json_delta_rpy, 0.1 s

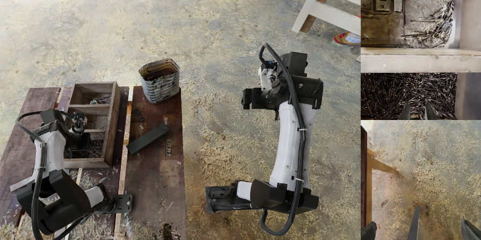R 279 -308 301, 48 0 -88, -2 -100 -1, 92. L 229 349 87, 27 -6 -96, -1 -100 6, 14. Camera -90 -29 866, 47 -2 -88, -4 -100 0

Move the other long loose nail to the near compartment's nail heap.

{"left": {"position": {"x": 0.1, "y": -0.1, "z": -2.6}, "rotation": {"roll": -0.3, "pitch": 0.6, "yaw": 0.0}, "grip": 0.16}}
